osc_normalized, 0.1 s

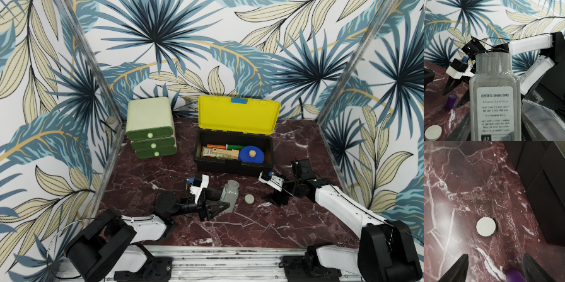R 261 -170 98, 27 60 -76, 92 -39 1, 61. L 169 14 231, 7 -99 15, -91 0 43, 45. Camera -102 68 904, 61 -2 -79, -1 -100 1

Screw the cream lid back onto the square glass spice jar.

[-0.003, 0.037, -0.017, -0.096, 0.047, 0.024, -0.39, 0.000, 0.000, 0.000, 0.000, 0.000, 0.000, 1.00]
